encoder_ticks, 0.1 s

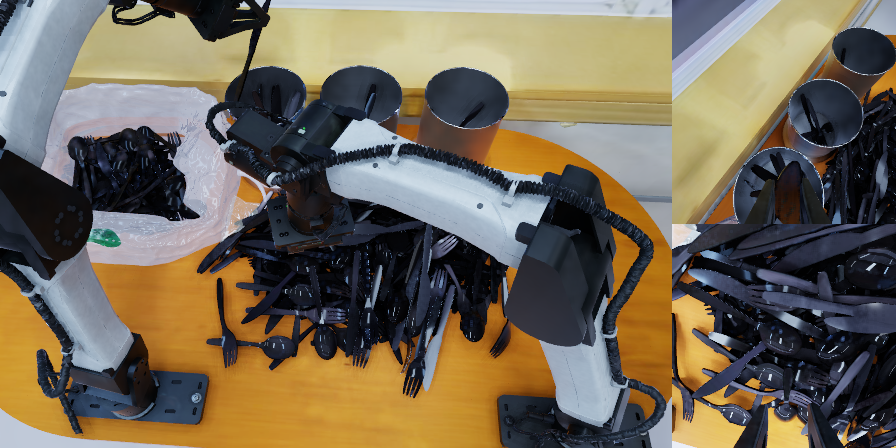R joints 62 120 112 -75 1 44, 205 70 111, 7 9 -99, 31 -95 -6, 25. L joints -9 106 120 -64 33 33, 435 148 306, 44 -62 -65, -81 -58 0, 16. Camera -97 -1 711, 48 5 -87, 7 -100 -2
2753,3418,3318,1196,2059,2551,25,1942,3257,3410,1321,2420,2423,16

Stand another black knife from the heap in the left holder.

2762,3459,3346,1139,2055,2572,26,1950,3260,3414,1361,2458,2406,0
